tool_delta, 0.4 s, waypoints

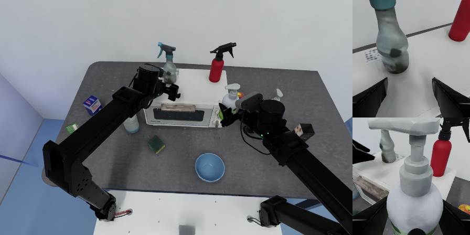R 188 563 450, -47 30 83, 87 -1 49, 57. L -32 584 554, 40 52 75, 88 0 -47, 62. Camera 845, 0 83 56, 100 -1 0

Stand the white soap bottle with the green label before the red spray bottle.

R508502504500502500460 L500501501500500500501
